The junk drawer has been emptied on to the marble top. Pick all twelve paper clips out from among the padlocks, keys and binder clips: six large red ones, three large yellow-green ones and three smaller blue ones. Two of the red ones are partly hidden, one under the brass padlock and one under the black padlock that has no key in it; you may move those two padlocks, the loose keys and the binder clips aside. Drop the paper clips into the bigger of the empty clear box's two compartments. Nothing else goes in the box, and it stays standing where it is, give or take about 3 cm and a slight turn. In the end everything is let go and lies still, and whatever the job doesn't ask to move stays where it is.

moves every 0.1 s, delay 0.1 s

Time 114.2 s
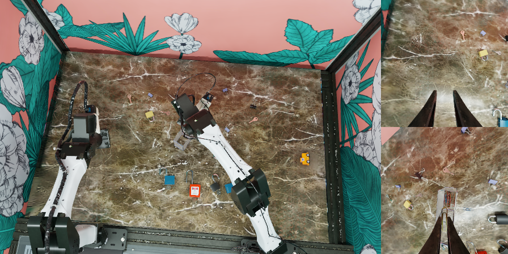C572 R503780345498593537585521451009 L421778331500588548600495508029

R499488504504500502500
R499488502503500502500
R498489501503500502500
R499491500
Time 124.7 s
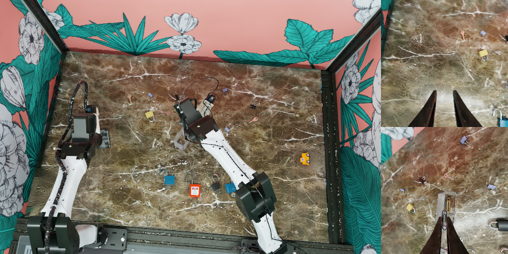C572 R505779346498589545585526453007 L421778331500588548600495508029

R495489502503500503500
R496489502503500503500
R496489503503500503500
R497490503503500502500
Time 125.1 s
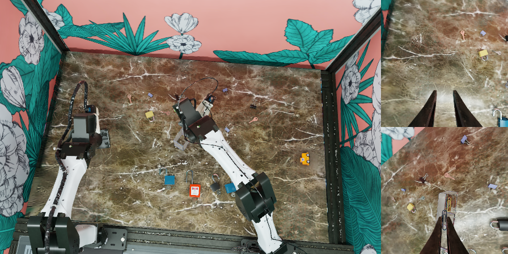C572 R504779346498589546584526453007 L421778331500588548600495508029

R498490502
R499491501
R499491501
R499492501
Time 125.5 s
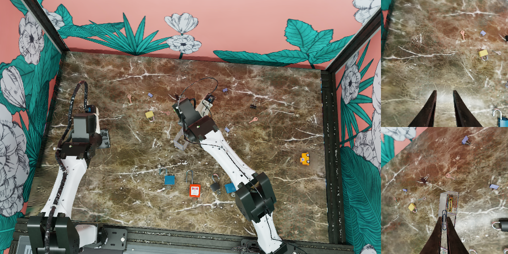C572 R504778346497589546584527453007 L421778331500588548600495508029

R500493500
R500495500
R500498500
hold
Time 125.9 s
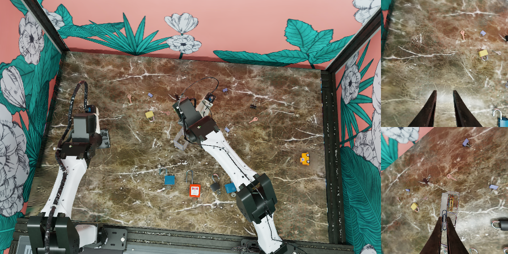C572 R504776346496588548584529454007 L421778331500588548600495508029

hold
hold
R500501500499500500533
R500501500499500500533
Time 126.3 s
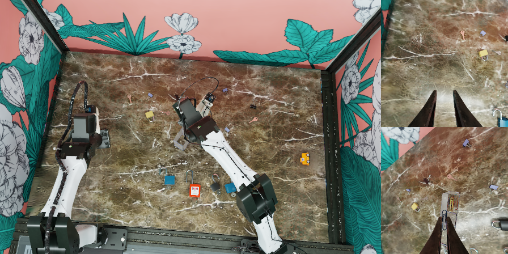C572 R504776346496588548584529454030 L421778331500588548600495508029

R500501500499500500519
hold
hold
hold
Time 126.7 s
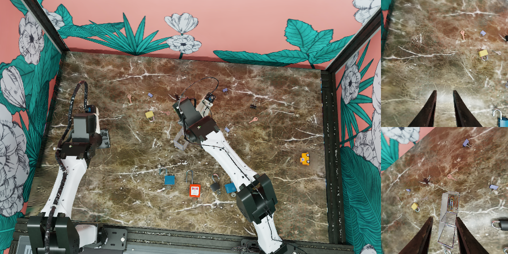C572 R503776346496588548584529454039 L421778331500588548600495508029

R503483499503500502500
R506466498506501504500
R523453493507503505500
R540445489508506505500
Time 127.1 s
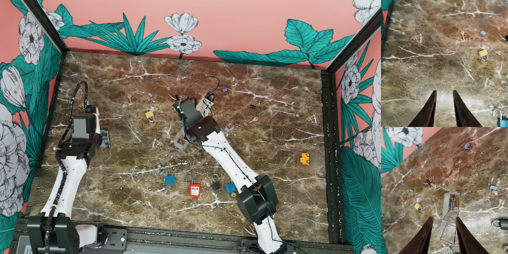C572 R504769346493585552583534455039 L421778331500588548600495508029

R560466481503509502500
R574490478498512499500
R569517477492511496500
R557529480490510495500
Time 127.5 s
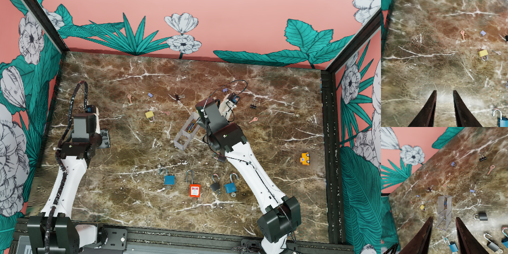C572 R527759340499584554576536445039 L421778331500588548600495508029

R536536485490506495500
R523538489490504495500
R512527492493502497500
R507518496495501498500
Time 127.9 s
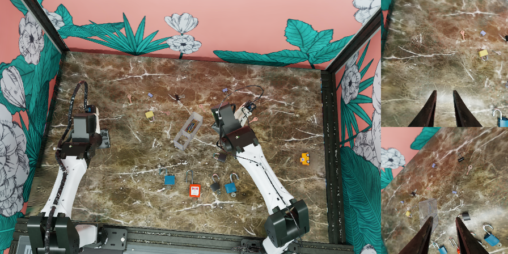C572 R533765337504588548575529440039 L421778331500588548600495508029

R506515497496501498500
R505515497496501498500
R505515497496501498500
R505515497496501498500
R505515497496501498500
R504512498497500499500
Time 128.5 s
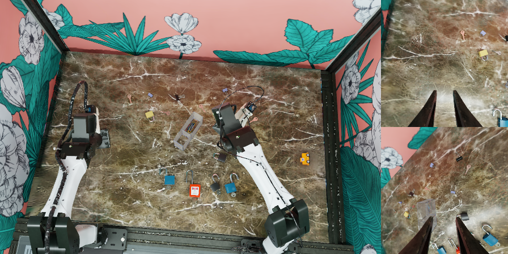C572 R534767336505588547574528439039 L421778331500588548600495508029

R502509499
R500505500
R498502501
R498500501
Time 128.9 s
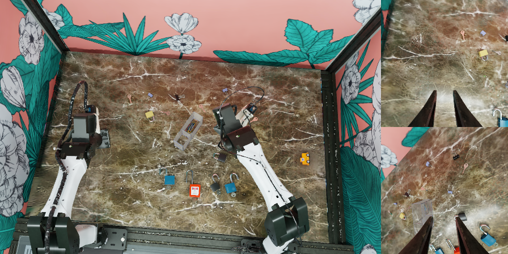C572 R535769336506589545574526438039 L421778331500588548600495508029

R498499501
R498499501
R498499501
R498499501
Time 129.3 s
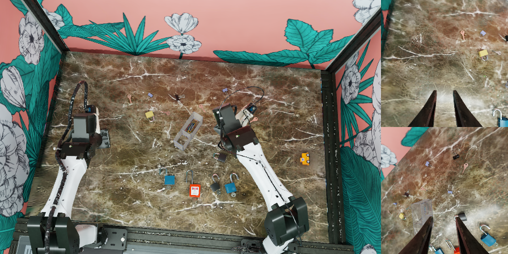C572 R535769336506589545574526438039 L421778331500588548600495508029

hold
hold
hold
hold
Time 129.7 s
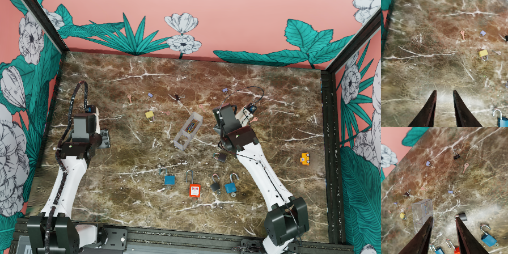C572 R535769336505589545574527439039 L421778331500588548600495508029

hold
hold
hold
hold
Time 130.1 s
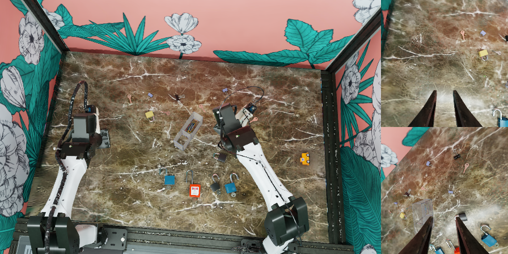C572 R535769336505589545574527439039 L421778331500588548600495508029

done
